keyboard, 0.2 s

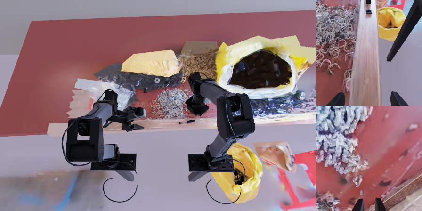R 186 917 424, 1 100 -4, 68 -4 -73, 16. L -87 885 362, 79 62 4, 4 0 -100, 58. Camera 939, 0 89 46, 100 0 0

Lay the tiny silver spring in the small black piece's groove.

R> x1
